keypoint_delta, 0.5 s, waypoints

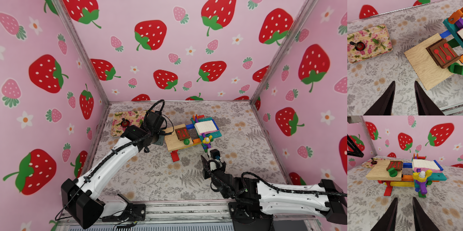R 152 690 307, -31 28 91, 95 0 33, 31. L -82 660 405, 12 83 55, 97 1 -24, 39. Camera 893, 0 78 63, 100 0 0

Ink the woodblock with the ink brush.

R502504500499495502508495503 L437528538506492511496497505
